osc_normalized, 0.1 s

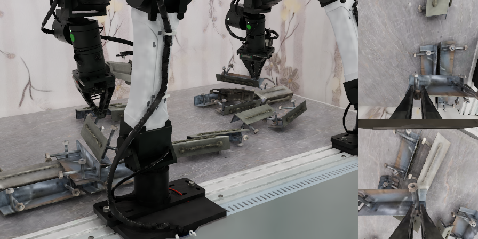R 417 -305 107, 16 -21 -96, -89 -44 -6, 12. L 232 303 129, 5 -14 -99, -99 12 -6, 14. Camera -628 649 401, 80 -51 -30, -54 -84 0

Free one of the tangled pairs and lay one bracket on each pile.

[-0.001, 0.001, -0.017, 0.000, 0.000, 0.000, 1.00, 0.002, 0.002, -0.020, 0.000, 0.000, 0.000, 1.00]
